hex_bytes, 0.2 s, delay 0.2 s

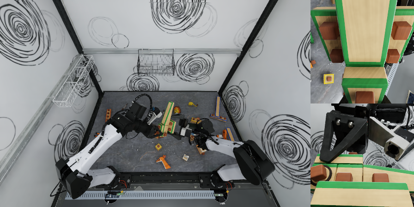R 83 615 359, -98 -17 9, 18 -73 66, 90. L 21 623 315, 75 66 7, 51 -49 -71, 32. Camera 886, 0 77 64, 100 -1 0

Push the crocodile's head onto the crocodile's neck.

7AC82773E7BB7348FD01B804802808800800800CDC
